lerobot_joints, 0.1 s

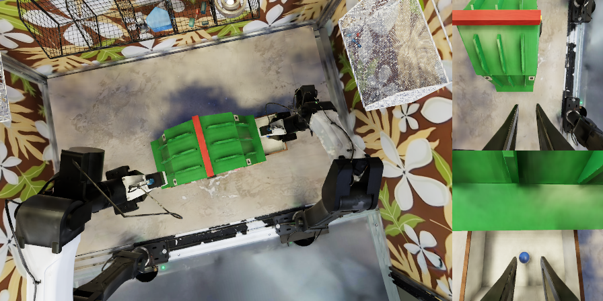R joints -9 114 73 -53 -33 -103, 345 -262 35, 1 55 -84, 100 4 3, 34. L joints -21 91 104 -92 23 64, 252 137 283, 3 -42 -90, -100 -6 -1, 27. Camera 248 -70 867, 8 -2 -100, -21 -98 0
{"right_j1.pos": -9.4, "right_j2.pos": 114.3, "right_j3.pos": 72.7, "right_j4.pos": -52.7, "right_j5.pos": -33.3, "right_j6.pos": -102.9, "right_grip.pos": 37, "left_j1.pos": -21.0, "left_j2.pos": 90.8, "left_j3.pos": 104.5, "left_j4.pos": -92.2, "left_j5.pos": 23.5, "left_j6.pos": 63.6, "left_grip.pos": 29}

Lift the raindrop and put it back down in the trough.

{"right_j1.pos": -8.7, "right_j2.pos": 115.6, "right_j3.pos": 71.3, "right_j4.pos": -51.3, "right_j5.pos": -32.0, "right_j6.pos": -102.6, "right_grip.pos": 37, "left_j1.pos": -21.0, "left_j2.pos": 90.8, "left_j3.pos": 104.5, "left_j4.pos": -92.2, "left_j5.pos": 23.5, "left_j6.pos": 63.6, "left_grip.pos": 30}
